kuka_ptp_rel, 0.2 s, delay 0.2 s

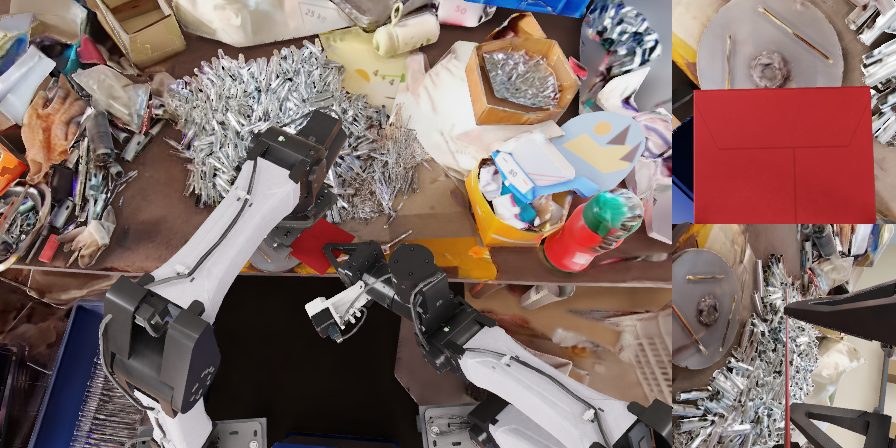R joints 34 67 25 21 -11 -95, 277 3 154, 63 68 -38, 26 27 93, 2. L joints -31 110 98 -76 -5 -77, 329 60 138, 8 8 -99, 72 -69 0, 83. Camera 34 10 841, 39 -2 -92, -7 -100 0

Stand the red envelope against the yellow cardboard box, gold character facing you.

R: GRIP(0.0)
L: PTP_REL {A1 -0.05, A2 -3.14, A3 0.06, A4 0.06, A5 -0.14, A6 -0.05}
L: GRIP(92.0)
